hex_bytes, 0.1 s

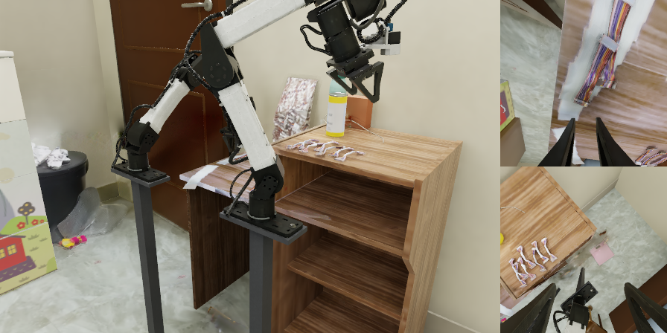R 243 129 809, 48 88 9, 19 0 -98, 94. L -66 472 1479, -1 100 -1, 92 0 -39, 28. Camera 523, 0 35 94, 100 0 0

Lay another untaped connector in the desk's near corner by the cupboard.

8008008008008008000008077FB7F3807808808B62
